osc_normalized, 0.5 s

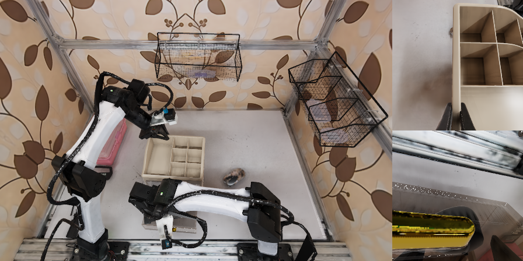R 104 74 121, 12 20 -97, -23 96 17, 80. L 334 63 278, -5 -63 -77, -100 7 0, 9. Camera -129 -58 883, 63 1 -78, 1 -100 -1

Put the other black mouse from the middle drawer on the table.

[0.005, -0.011, -0.019, -0.100, -0.030, -0.005, -0.59, 0.000, 0.001, 0.000, -0.003, -0.005, -0.009, 0.94]
